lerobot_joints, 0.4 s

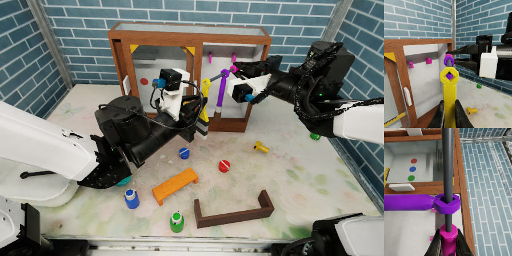R joints 12 69 38 31 -35 -88, 348 -130 301, 68 74 -1, 3 -2 100, 18. L joints -59 87 31 64 -15 2, 255 -37 265, 71 -69 14, -69 -72 0, 15. Camera -118 -12 522, 74 -2 -68, 1 -100 3
{"right_j1.pos": 12.1, "right_j2.pos": 68.9, "right_j3.pos": 37.8, "right_j4.pos": 30.9, "right_j5.pos": -35.2, "right_j6.pos": -88.2, "right_grip.pos": 19, "left_j1.pos": -59.0, "left_j2.pos": 86.7, "left_j3.pos": 31.2, "left_j4.pos": 63.9, "left_j5.pos": -15.0, "left_j6.pos": 2.0, "left_grip.pos": 16}

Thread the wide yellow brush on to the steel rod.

{"right_j1.pos": 13.9, "right_j2.pos": 68.9, "right_j3.pos": 37.6, "right_j4.pos": 31.0, "right_j5.pos": -34.7, "right_j6.pos": -88.2, "right_grip.pos": 4, "left_j1.pos": -59.0, "left_j2.pos": 86.7, "left_j3.pos": 31.2, "left_j4.pos": 64.3, "left_j5.pos": -15.1, "left_j6.pos": 2.0, "left_grip.pos": 0}
